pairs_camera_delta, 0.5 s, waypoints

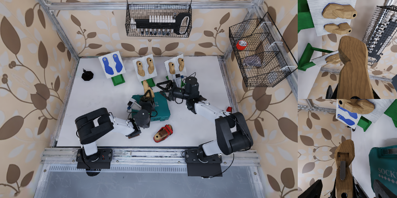R 63 -57 868, -89 -22 41, 27 46 85, 77. L 4 -32 865, 15 -88 45, -26 -47 -84, 34. Camera 947, -2 -47 -88

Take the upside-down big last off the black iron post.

R: position x=+0 y=+0 z=+0 rotation rx=-0.6 ry=+0.0 rz=+0.0 grip=+1 | L: position x=+8 y=+6 z=+3 rotation rx=-0.5 ry=+0.6 rz=-0.3 grip=-34
